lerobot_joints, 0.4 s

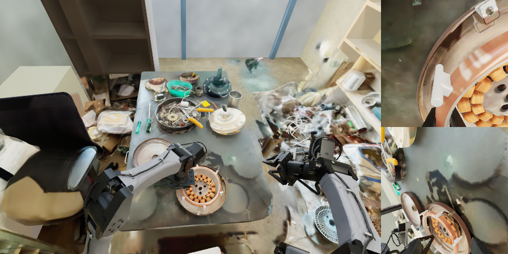R joints -21 72 60 -53 -37 37, 299 -310 187, 53 46 -72, -55 -46 -70, 51. L joints -46 119 96 -67 1 -50, 281 27 64, 0 0 -100, 7 -100 0, 13. Camera -43 16 825, 65 -4 -76, -4 -100 2
{"right_j1.pos": -20.9, "right_j2.pos": 72.2, "right_j3.pos": 60.2, "right_j4.pos": -52.8, "right_j5.pos": -37.4, "right_j6.pos": 37.3, "right_grip.pos": 56, "left_j1.pos": -45.5, "left_j2.pos": 118.6, "left_j3.pos": 96.3, "left_j4.pos": -66.7, "left_j5.pos": 0.6, "left_j6.pos": -49.7, "left_grip.pos": 14}

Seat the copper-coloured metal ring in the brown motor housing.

{"right_j1.pos": -20.9, "right_j2.pos": 72.2, "right_j3.pos": 60.2, "right_j4.pos": -52.8, "right_j5.pos": -37.4, "right_j6.pos": 37.3, "right_grip.pos": 56, "left_j1.pos": -45.9, "left_j2.pos": 120.1, "left_j3.pos": 95.7, "left_j4.pos": -66.2, "left_j5.pos": 0.6, "left_j6.pos": -50.0, "left_grip.pos": 0}
